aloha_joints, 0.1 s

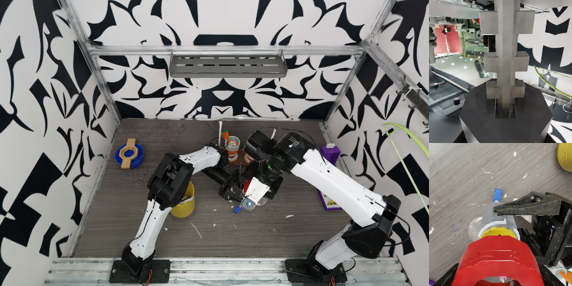R joints 47 89 98 -88 -2 -99, 198 -81 237, 12 17 -98, 53 82 20, 64. L joints -39 131 98 -83 86 -63, 210 -68 156, -63 -77 -7, 77 -63 0, 48. Camera -151 59 883, 64 -1 -77, -1 -100 1
[-0.675, 2.279, 1.712, -1.446, 1.498, -1.092, 0.53, 0.822, 1.561, 1.712, -1.529, -0.032, -1.731, 0.70]

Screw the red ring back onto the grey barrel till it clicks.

[-0.675, 2.279, 1.712, -1.446, 1.498, -1.092, 0.06, 0.810, 1.543, 1.637, -1.458, -0.043, -1.676, 0.57]
